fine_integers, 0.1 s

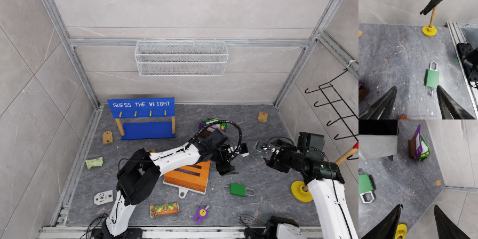R 267 -306 223, 67 18 -72, 72 -40 57, 60. L 260 -180 135, -1 -75 -66, -100 -2 3, 73. Camera -121 65 891, 64 -1 -77, -1 -100 1
26746,-30552,22268,21993,15511,10289,6029,25972,-17950,13508,17401,-16762,7553,7342

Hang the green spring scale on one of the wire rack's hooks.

26742,-33420,27784,20811,13300,10474,6120,24142,-17266,10535,17943,-18613,5983,7390
